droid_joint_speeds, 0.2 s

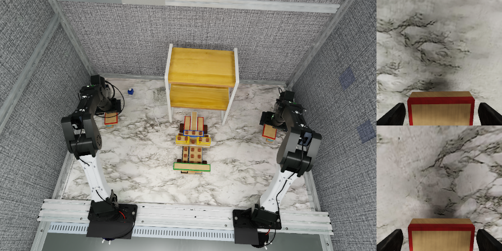R joints -14 121 92 -46 0 2, 445 -417 45, 23 -7 -97, -27 -96 0, 85. L joints 13 130 105 -52 1 1, 481 407 45, 24 3 -97, 19 -98 2, 84. Camera -91 0 981, 48 0 -88, 4 -100 2

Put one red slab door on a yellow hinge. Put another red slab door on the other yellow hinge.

[0.00, 0.01, 0.01, -0.01, 0.00, 0.00, 0.08, 0.01, 0.02, 0.04, -0.04, 0.03, 0.00, 0.07]
